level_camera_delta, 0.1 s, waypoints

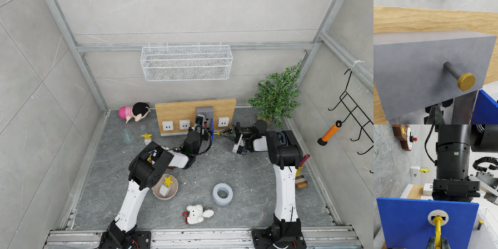R 162 755 579, -100 -1 -3, 1 -100 -4, 4. L 73 730 635, 31 -2 95, 95 -1 -31, 0. Camera 879, -1 76 65, 100 1 0

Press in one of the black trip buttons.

R500500500500499500496 L497506502498502502500
